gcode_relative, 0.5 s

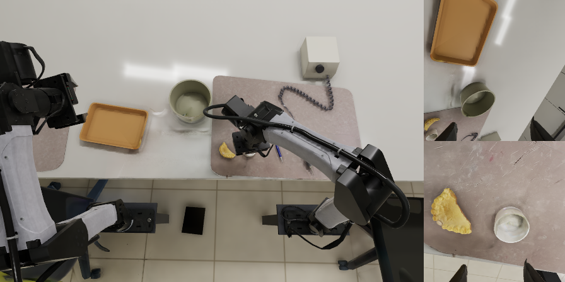R 223 -89 86, 1 0 -100, 20 -98 0, 49. L 274 347 316, 49 -1 -87, 85 26 47, 65. Camera -2 16 871, 30 1 -95, 1 -100 -1

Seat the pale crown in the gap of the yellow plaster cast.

T1 G91 G1 X-0.2 Y-10.0 Z-1.2 A0.0 B-0.1 C-5.1 S49.5
T2 G91 G1 X0.0 Y0.0 Z0.0 A0.0 B0.0 C0.0 S64.5
